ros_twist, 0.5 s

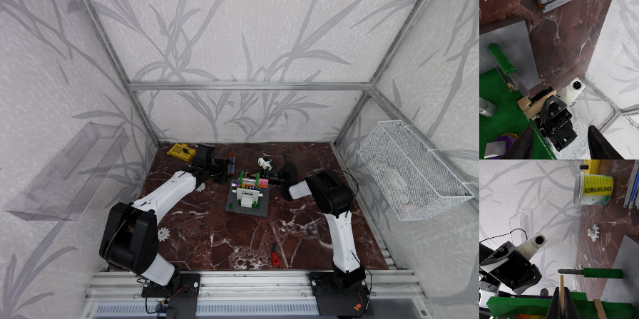R 417 8 116, 14 99 2, 4 2 -100, 4. L 399 86 180, 46 -63 -63, 77 -8 64, 54. Camera -51 61 800, 64 -1 -77, -1 -100 0

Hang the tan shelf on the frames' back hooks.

right_twist: {linear: {x: 0.000, y: 0.000, z: -0.006}, angular: {x: -0.01, y: 0.00, z: -0.02}}
right_gripper: {position: 0.000}
left_twist: {linear: {x: 0.000, y: 0.000, z: 0.000}, angular: {x: 0.00, y: 0.00, z: 0.00}}
left_gripper: {position: 0.055}
